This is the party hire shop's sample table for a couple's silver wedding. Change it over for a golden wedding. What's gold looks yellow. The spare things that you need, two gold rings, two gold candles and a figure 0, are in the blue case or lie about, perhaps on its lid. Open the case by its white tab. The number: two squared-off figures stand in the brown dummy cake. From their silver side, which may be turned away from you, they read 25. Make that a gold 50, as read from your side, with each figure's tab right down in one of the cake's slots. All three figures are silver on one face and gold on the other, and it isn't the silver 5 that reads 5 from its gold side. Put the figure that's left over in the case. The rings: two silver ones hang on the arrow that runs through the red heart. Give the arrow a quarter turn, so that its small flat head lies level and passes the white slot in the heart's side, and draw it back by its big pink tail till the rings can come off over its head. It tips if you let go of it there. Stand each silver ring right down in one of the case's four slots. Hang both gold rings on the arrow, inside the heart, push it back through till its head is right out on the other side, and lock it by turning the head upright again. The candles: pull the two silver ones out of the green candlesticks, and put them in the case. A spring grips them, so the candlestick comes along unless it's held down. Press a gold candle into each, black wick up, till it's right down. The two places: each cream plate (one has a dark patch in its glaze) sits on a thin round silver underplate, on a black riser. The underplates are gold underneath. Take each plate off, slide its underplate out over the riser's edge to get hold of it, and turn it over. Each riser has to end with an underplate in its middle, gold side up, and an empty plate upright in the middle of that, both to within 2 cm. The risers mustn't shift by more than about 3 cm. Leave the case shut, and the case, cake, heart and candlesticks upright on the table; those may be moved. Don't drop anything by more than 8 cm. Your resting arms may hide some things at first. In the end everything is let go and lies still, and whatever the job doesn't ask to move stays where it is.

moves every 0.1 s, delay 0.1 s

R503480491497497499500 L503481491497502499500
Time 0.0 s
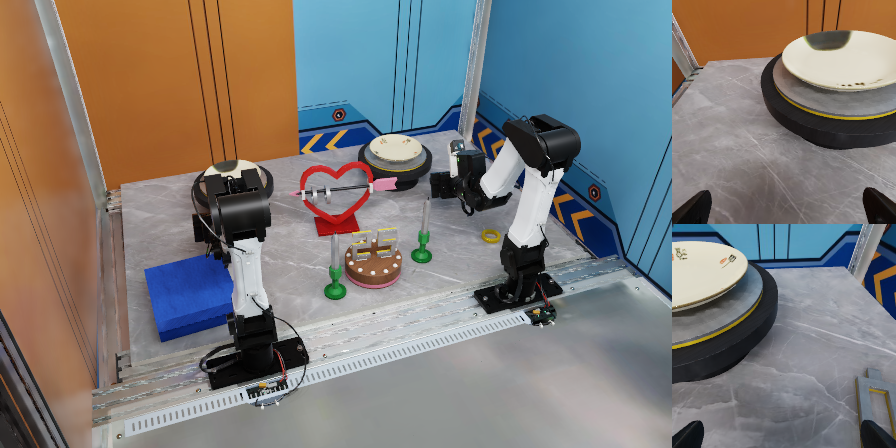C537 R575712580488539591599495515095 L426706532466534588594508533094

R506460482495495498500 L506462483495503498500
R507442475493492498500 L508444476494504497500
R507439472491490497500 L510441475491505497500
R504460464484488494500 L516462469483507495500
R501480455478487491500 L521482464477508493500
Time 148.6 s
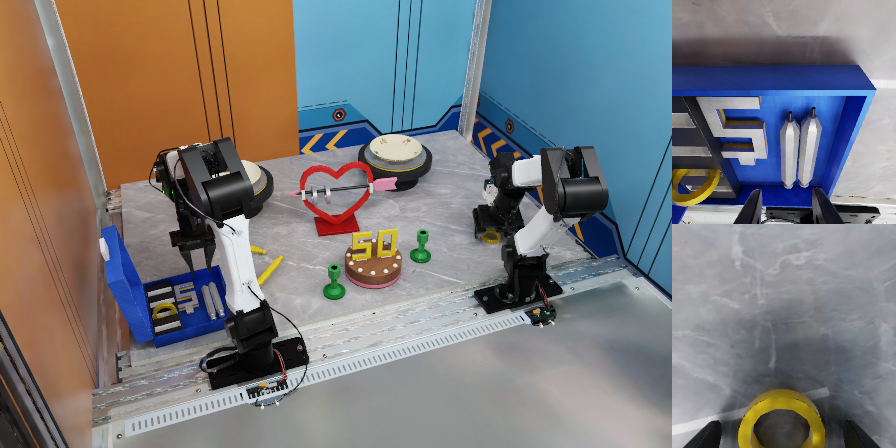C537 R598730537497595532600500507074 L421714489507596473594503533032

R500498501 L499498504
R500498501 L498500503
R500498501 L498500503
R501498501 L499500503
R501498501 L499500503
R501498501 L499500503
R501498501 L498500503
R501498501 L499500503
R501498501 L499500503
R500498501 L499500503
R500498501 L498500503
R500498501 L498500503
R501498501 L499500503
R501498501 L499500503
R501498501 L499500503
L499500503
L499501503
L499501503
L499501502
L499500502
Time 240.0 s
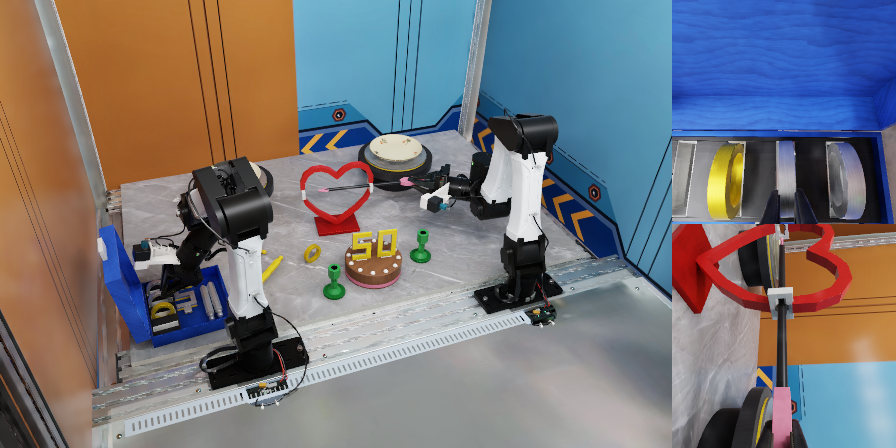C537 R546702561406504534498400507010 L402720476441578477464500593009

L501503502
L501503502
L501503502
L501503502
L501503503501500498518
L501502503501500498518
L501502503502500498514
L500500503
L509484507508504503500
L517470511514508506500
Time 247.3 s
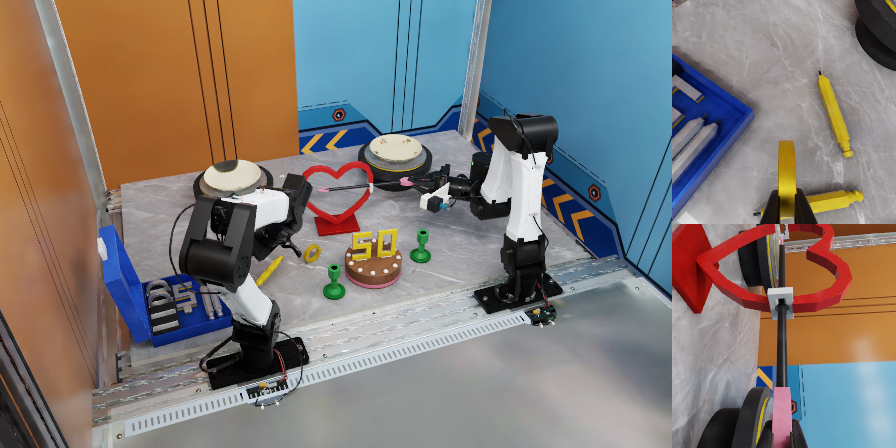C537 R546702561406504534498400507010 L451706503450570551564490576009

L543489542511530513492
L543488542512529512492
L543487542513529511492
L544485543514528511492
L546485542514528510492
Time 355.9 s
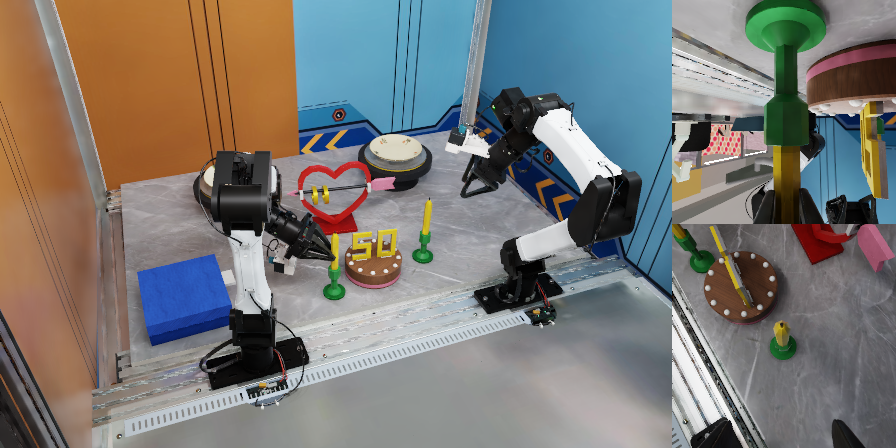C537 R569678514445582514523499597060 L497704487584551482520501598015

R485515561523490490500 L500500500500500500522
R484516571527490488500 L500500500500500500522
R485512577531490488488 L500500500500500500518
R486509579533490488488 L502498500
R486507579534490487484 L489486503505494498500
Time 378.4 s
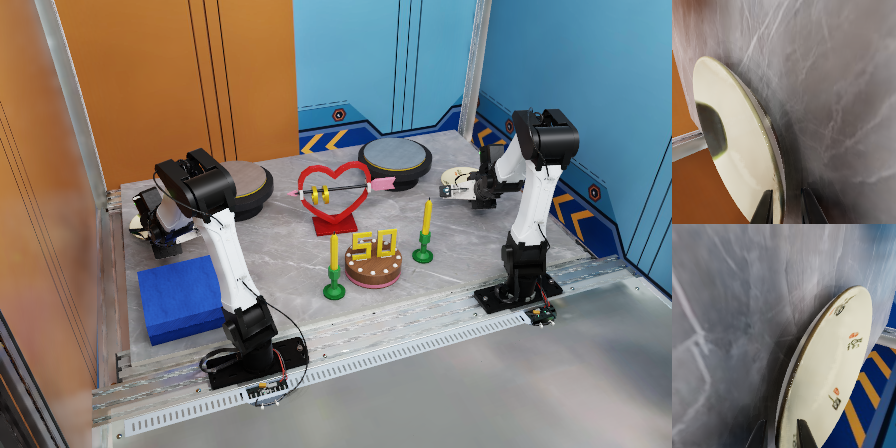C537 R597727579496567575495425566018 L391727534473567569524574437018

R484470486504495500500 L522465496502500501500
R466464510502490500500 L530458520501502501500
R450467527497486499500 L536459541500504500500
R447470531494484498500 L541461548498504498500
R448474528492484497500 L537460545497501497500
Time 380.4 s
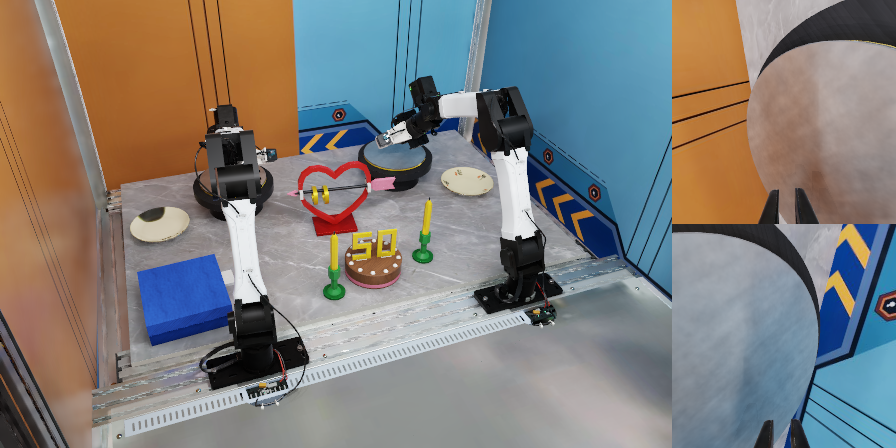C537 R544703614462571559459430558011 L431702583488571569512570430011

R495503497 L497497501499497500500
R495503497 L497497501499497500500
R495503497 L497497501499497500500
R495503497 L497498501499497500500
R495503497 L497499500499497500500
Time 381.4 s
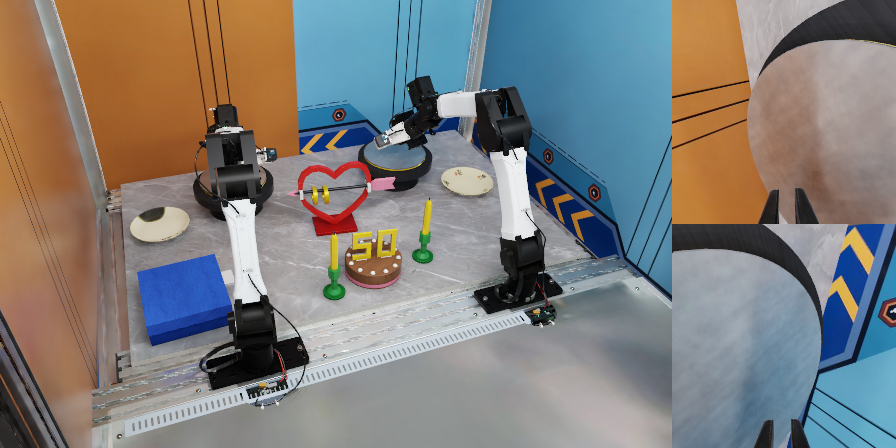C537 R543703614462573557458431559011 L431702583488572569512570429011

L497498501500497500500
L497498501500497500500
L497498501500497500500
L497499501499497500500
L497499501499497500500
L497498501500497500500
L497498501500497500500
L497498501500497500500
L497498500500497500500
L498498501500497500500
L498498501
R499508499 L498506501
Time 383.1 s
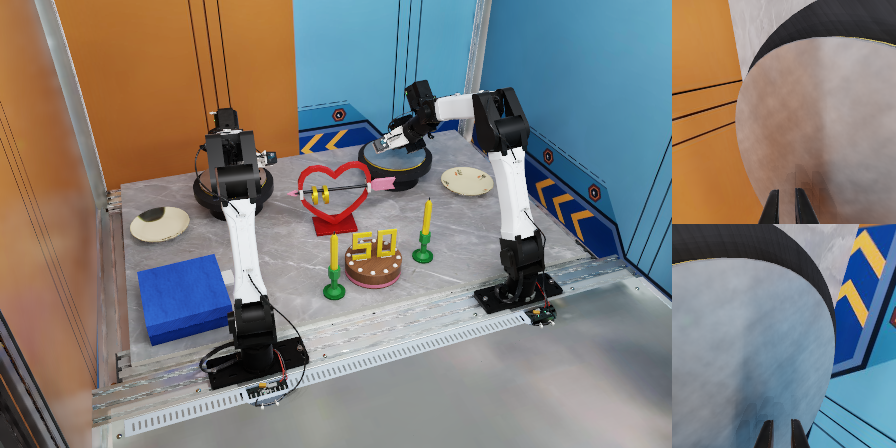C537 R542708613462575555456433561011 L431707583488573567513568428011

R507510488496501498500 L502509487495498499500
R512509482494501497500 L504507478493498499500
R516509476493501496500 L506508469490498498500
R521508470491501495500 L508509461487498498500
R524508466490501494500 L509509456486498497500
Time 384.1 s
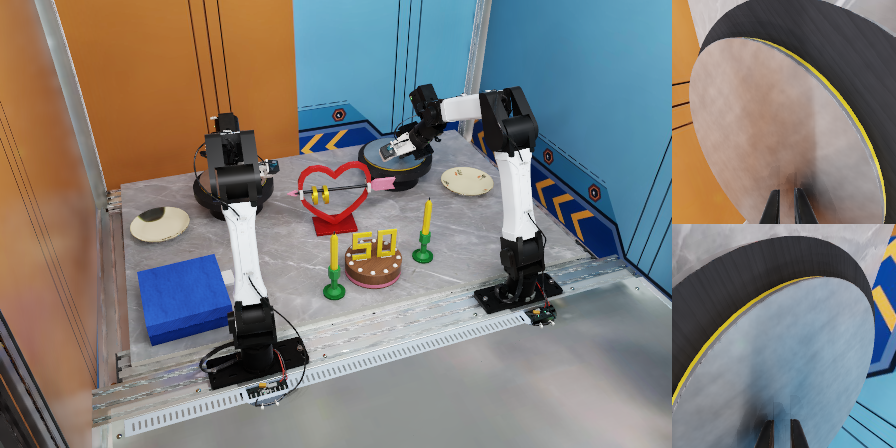C537 R547709602465581548453441566011 L433707569489580559515560421010

R515497486496501496500 L504497480493499499500
R514485490499501498500 L503485484497499500500
R513474492502501500500 L503474485500499501500
R512464495505501501500 L502463488504499502500
R519460485512501506520 L505460475513499503521
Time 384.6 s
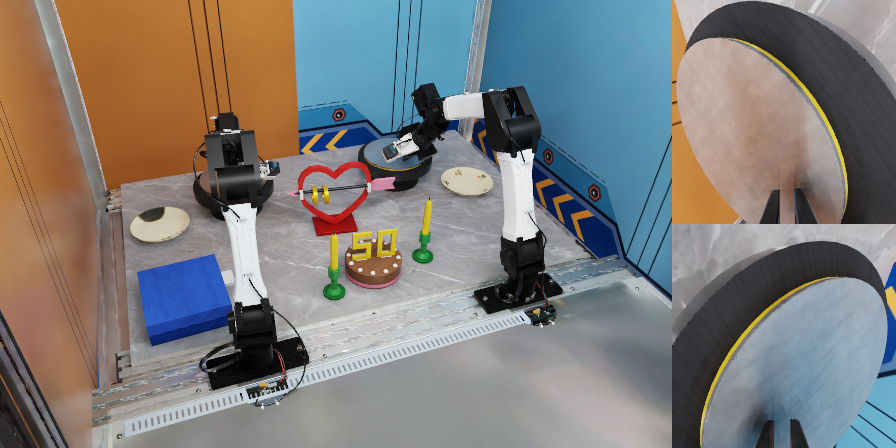C537 R549706599466582547453442567015 L434703565489580559515560421015

R527460473517501510520 L508464461519499505521
R531467465519500512525 L509469455521498505525
R526467472521500513515 L506465469525498506515
R515471486520499511513 L502465486523498505513
R510475492517499509506 L501470493519499504505
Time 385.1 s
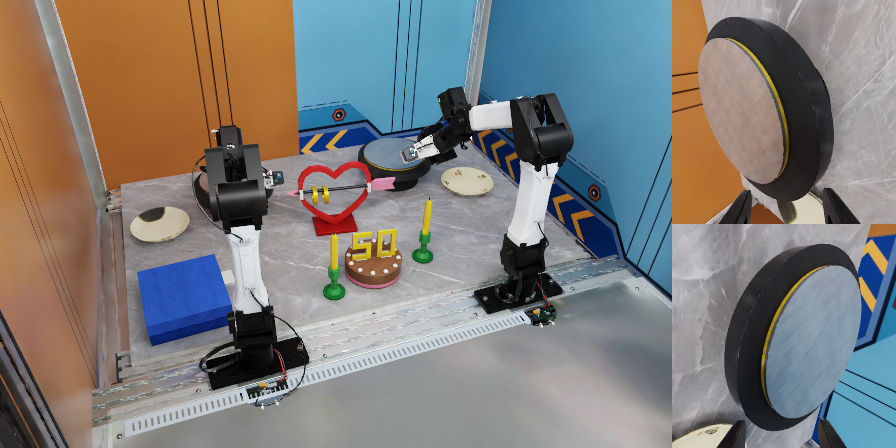C537 R559699586459570558461429558047 L437699548487569571513572432047

R505480499512499506500 L499475501514499503500
R503484501509499504500 L499480502510499502500
R502486502507500502500 L499483503507499502500
R503489500506500501500 L499485501505499501500
R504491499505500501500 L500487500504499501500
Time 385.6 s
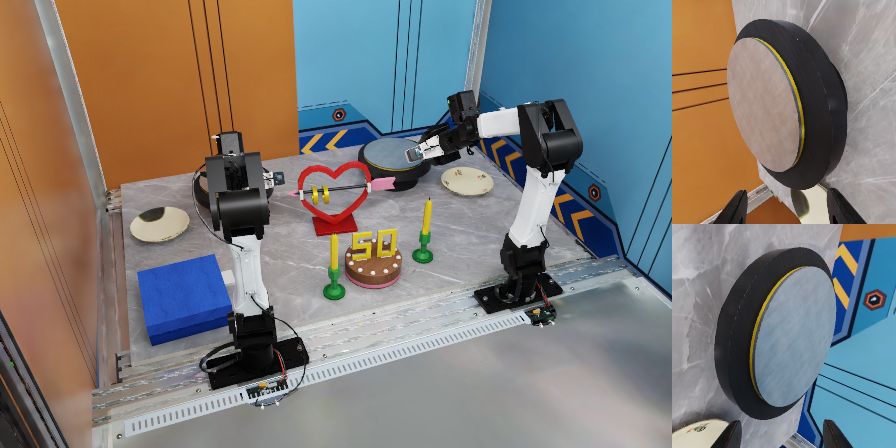C537 R559696587455564563464423553050 L437696548485563576512578438050

R505492499505500501500 L500487499504499501500
R505492498504500500500 L500487499504499501500
R505492498504500500500 L500487499504499501500
R505492498504501500500 L500487499504499501500
R505492498504501500500 L500487499504499501500
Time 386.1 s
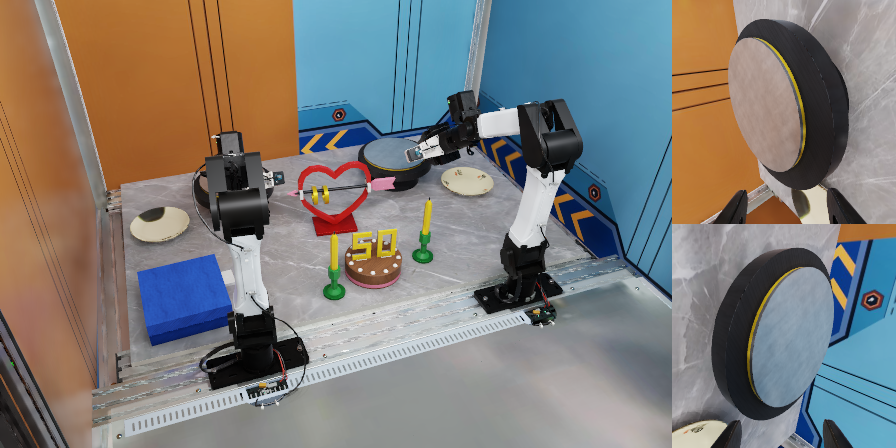C537 R559696587455564563464423552050 L437695548485562577512578439050

R505492498504501500500 L500489499504498501500
R506492498504501500500 L500494500
R506492498504501500500
R506493498504501500500
R505492498504501500500
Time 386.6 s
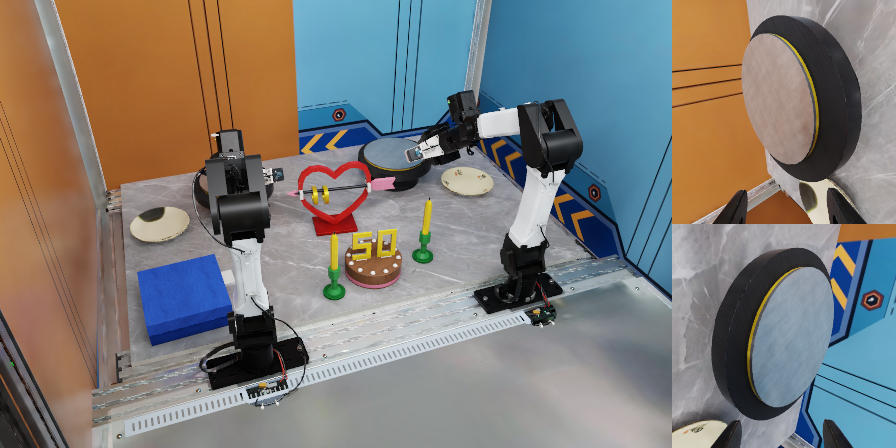C537 R559696587455564563464423552050 L437692548484559579512581442050

R505492498504501500500
R505492498504501500500
R506492498504501500500
R506492498504501500500
R505493499504501500500
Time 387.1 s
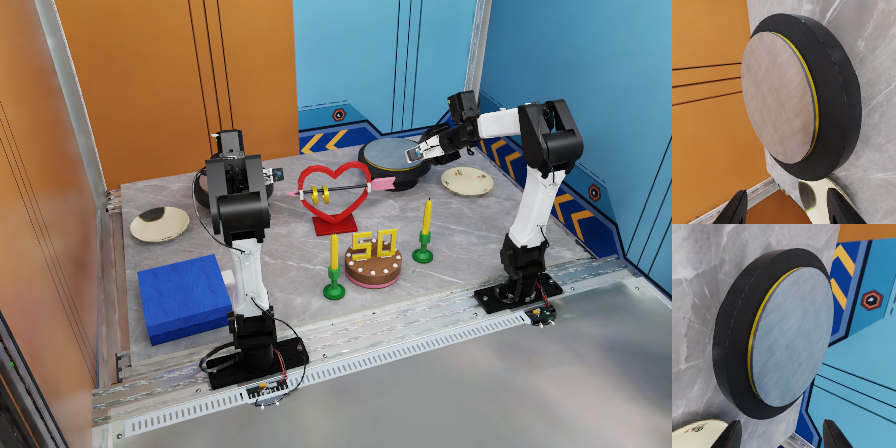C537 R559695586455563563464422552050 L437692548483559579512580442050

R504495500503501500500
R504496500
R504496500
R504496500
R504496500
R491499518501501499500 L495503522
R478501536 L491506545
R468504554499501498484 L486507565499501500485
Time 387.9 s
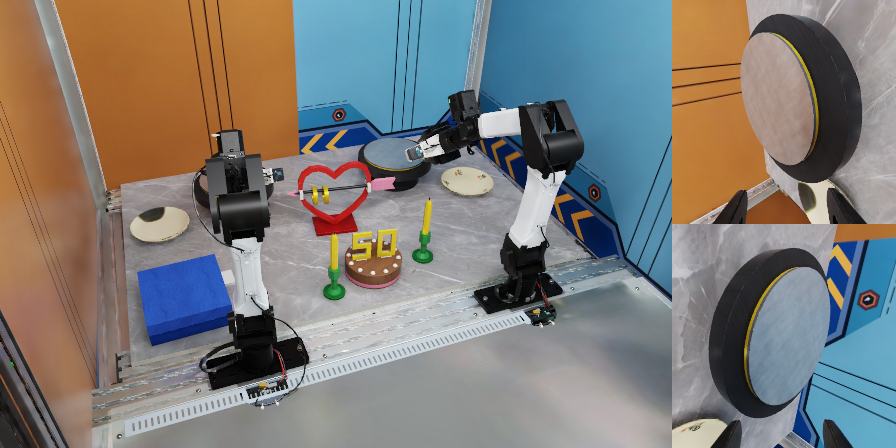C537 R556695593455563563463422551046 L435695556483561577513579440046

R463508558498501497484 L485504572500501500485
R463509556497502497473 L485500571501501500474
R465510553496503496481 L487501568500501500482
R466513551494504496485 L487507565497501500484
R467517549493504496494 L488513563495501499493
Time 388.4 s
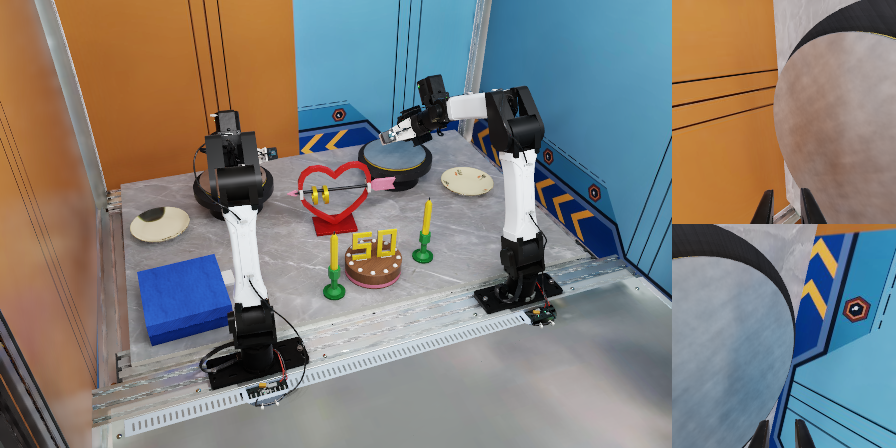C537 R541696616455563563461423550014 L430694583483558580512581443014

R474520539492504496500 L489517552493501499500
R480523530491503495500 L491520541492501499500
R485526521491503495500 L494524530491501498500
R486528518491503495500 L495527526491501498500
R489532513491503495500 L496530519491501498500
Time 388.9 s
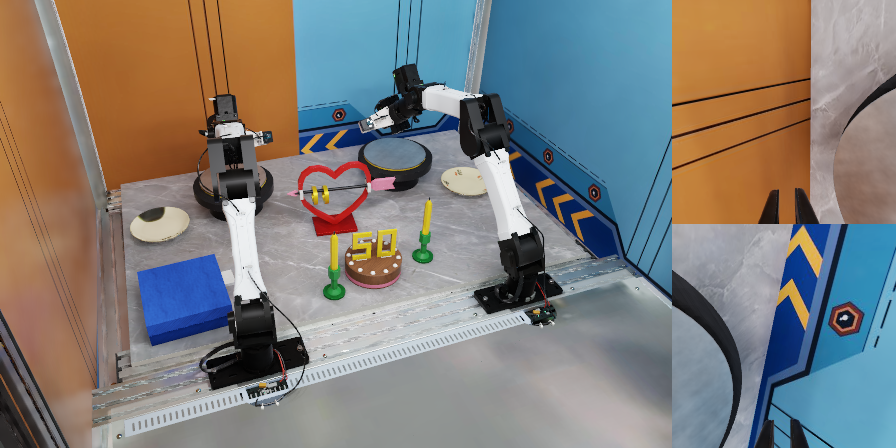C537 R530698632457566562460425553011 L426696604483559579512581442011

R491534510492502495500 L497534514490501498500
R496534503492502496500 L499533506491501498500
R499532499494502496500 L501530501493501498500
R501526497495502497500 L501525497494501499500
R500521498497502498500 L501520498496501499500
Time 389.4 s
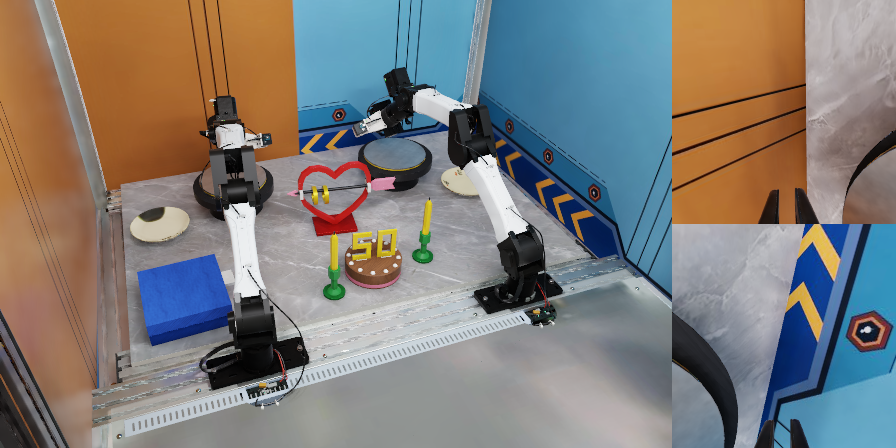C537 R528705635459570559458428556011 L425703609483563576513578439011

R500520498497502498500 L501520498496501499500
R500517499497502498500 L501520498496501499500
R499512500498502499500 L500517499496501499500
R499511500 L500516499497501499500
R499511500 L501514499497501499500
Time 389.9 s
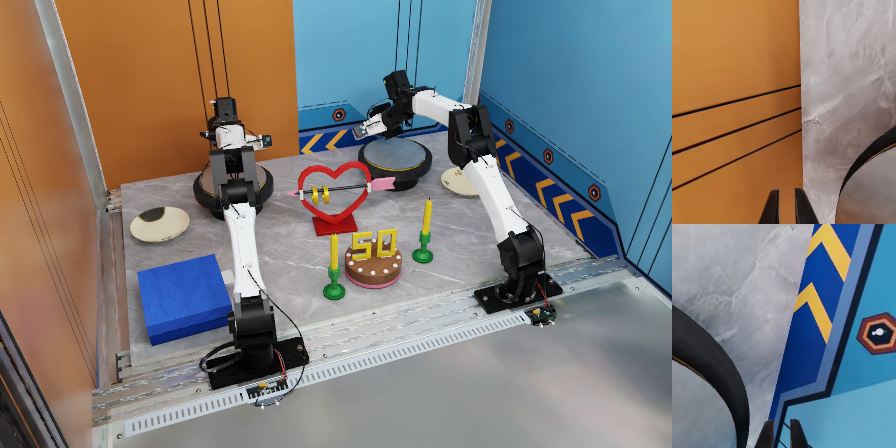C537 R528707635460571558458430557011 L425705608483564575513577437011

R499512500 L502511499
R499512500 L502510499
R499511500 L501510499
R499512500 L501510499
R499512500 L501510499
R499511500 L501510499
R499512500 L501510499
R499512500 L502510500
R499512500 L502509500
R499511500 L502505500
R499511500
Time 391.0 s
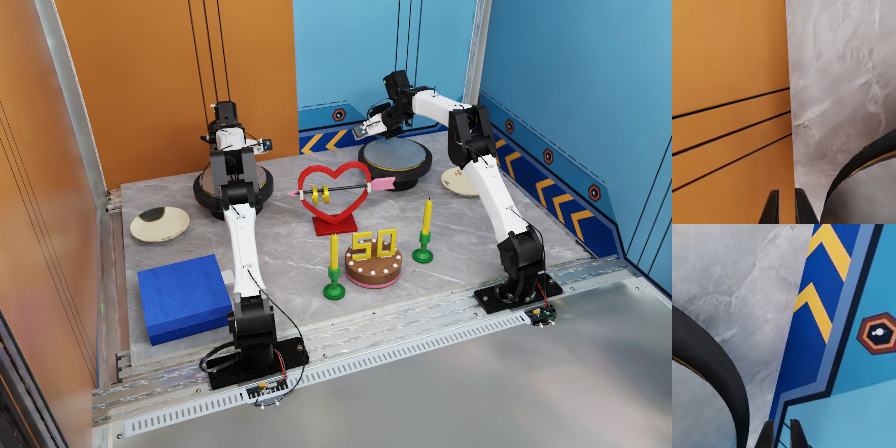C537 R528707635460571558458430557011 L425708608484566574514575436011

R499511500 L501497500
R499511500 L501496500
R499511500 L501497500
R499510500 L501496500
R500507501 L500496500
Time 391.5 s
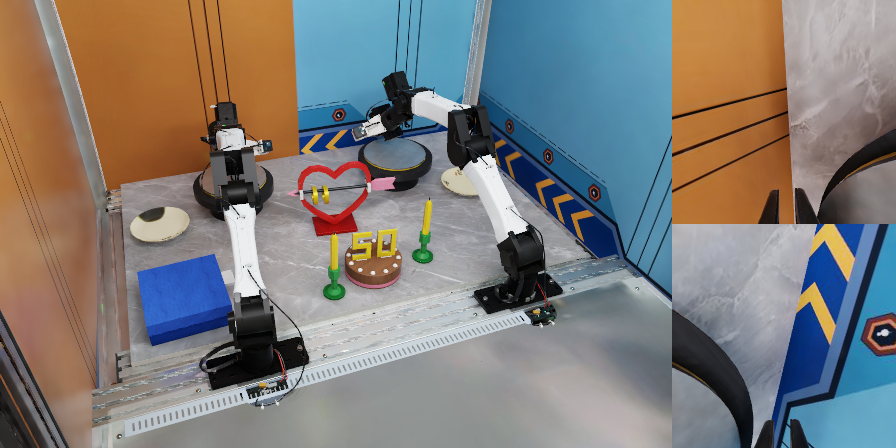C537 R528709634461572557458430558011 L425708608484566574514575436011

R500503501 L500496500
R500502501 L501497500
L501497500
L501497500
R500502499 L501498498
R500503497 L501499496
R503504493 L502499491
R506502489 L504498485498501500500
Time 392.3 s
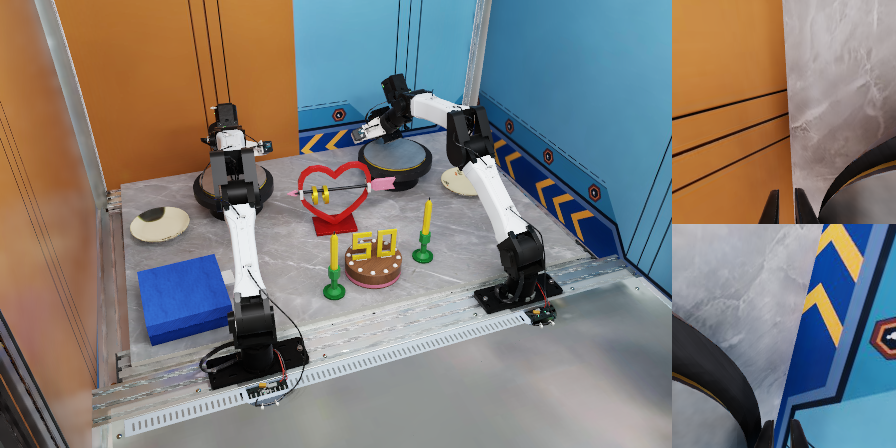C537 R528711635461571558458430558010 L425709609484564575513577437010

R510500483497500498500 L505502477493501498500
R514500478493500496500 L506506473490501498500
R517504473490500494500 L508508467486501497500
R520508468487500492500 L509510462483501496500
R525509464484500491500 L510511456480501496500
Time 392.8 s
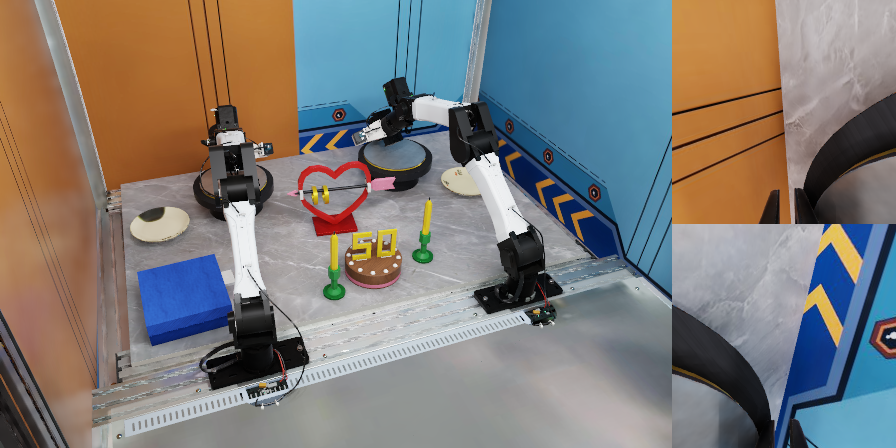C537 R529710631461571558458430558010 L426709604485566573513575435010

R528510460483500489500 L511513450478501495500
R530512457482500488500 L512514447477501495500
R533513454481500487500 L512515445476500495500
R534514454480499486500 L513517443475500494500
R535516452479499486500 L513518441474500494500
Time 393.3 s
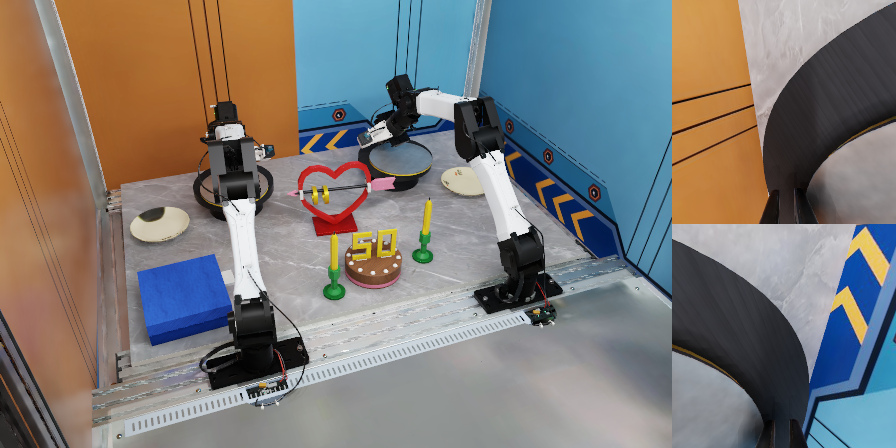C537 R534709622466580550454439565010 L428708593487576564515565425010

R530517459482499488500 L511519449477500495500
R525517465484499490500 L509520458480500496500
R519507477489500493500 L506509472486500497500
R514496486492500495500 L504499480490500498500
R511486491495500496500 L502488487493500498500
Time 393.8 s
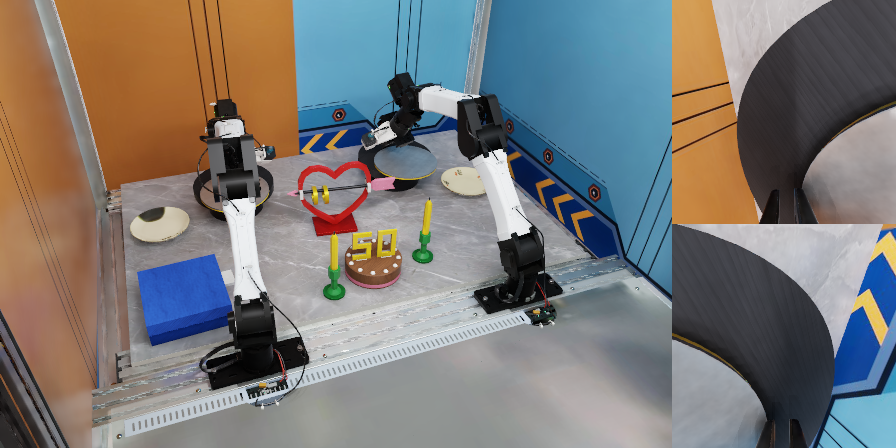C537 R536709617469584544451446569010 L430707588488581557516558420010

R507476500499500498500 L501479496498500499500
R509476498504500501505 L501473495504500501505
R514480491506500503505 L502474489508500501505
R528485470507500505514 L507477465510500502513
R536470460514500509512 L510462452517500503511
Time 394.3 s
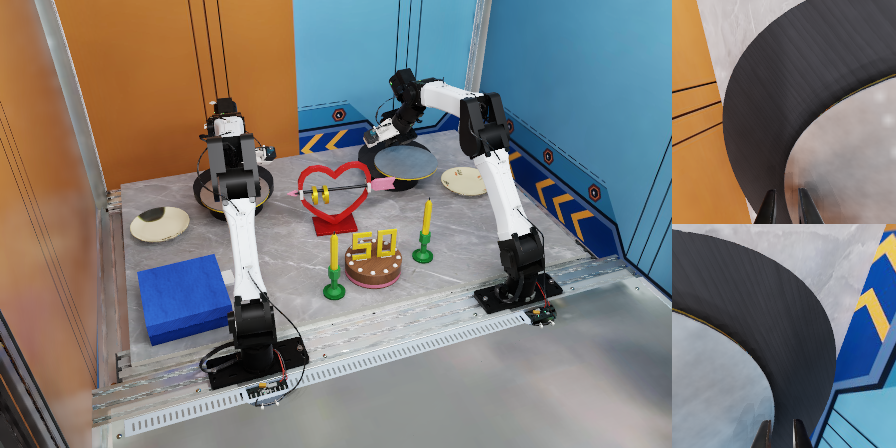C537 R539708613470585543451447569019 L431707582489582556516557419019

R540457456519499512517 L513460441519500504516
R538458457521499514511 L512459446523500504511
R533459462524498515516 L510458452526500505516
R532463460523497514511 L510458453526499505511
R528472463523496513510 L509466459526499505510
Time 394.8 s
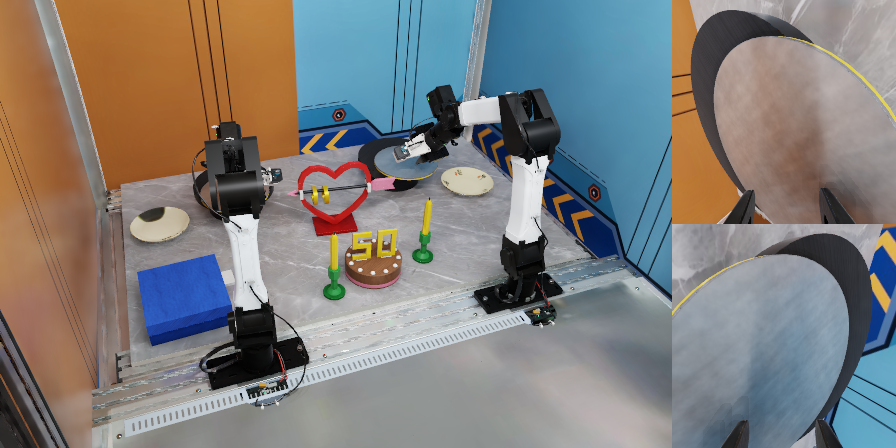C537 R558703589463574556460433563046 L437703552487573567514568428046

R525480467522496513500 L508475463525499505500
R520494472521496512500 L505490469524499505500
R517503475520495512500 L504499473524499505500
R508504488521495512500 L501500489525499505500
R500501500523496512500 L498496504526499505500
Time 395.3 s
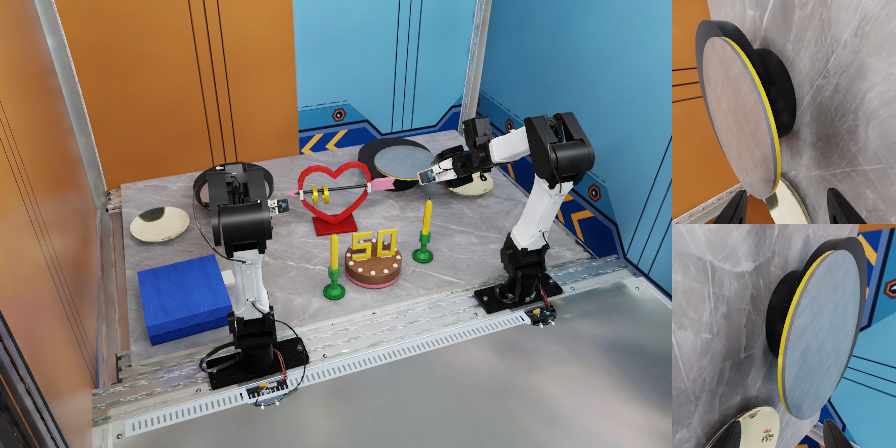C537 R569710574455560566470420552050 L440710533485560578511580441050

R492493510524496511500 L495487518527499505500
R490492514522497511500 L494487521526499505500
R492487513519498510500 L495484519522499504500
R494483511517498509500 L496479516520499504500
R496480508514498507500 L496474513517499503500
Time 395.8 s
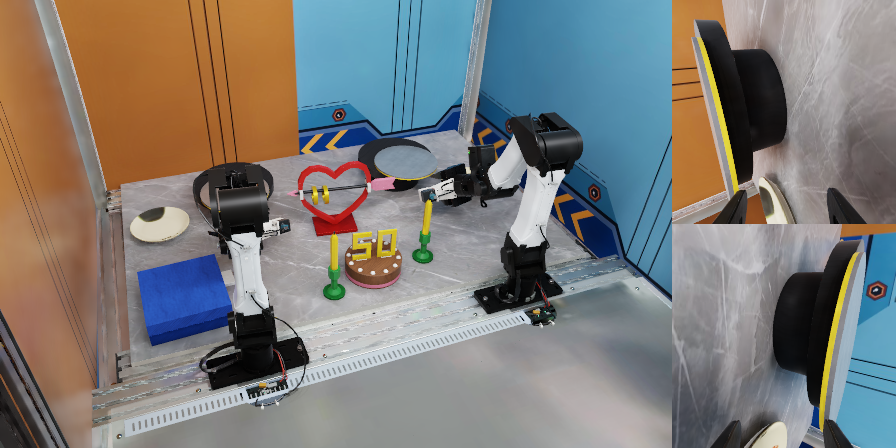C537 R567715578449543575477410536050 L440715537483543588508590457050

R497481505510498505500 L497476509513499502500
R498485501507499503500 L497481505509499502500
R499489499504499502500 L498486503506499501500
R500492498503499502500 L498489502505499501500
R502493499502499502500 L499491501504499501500
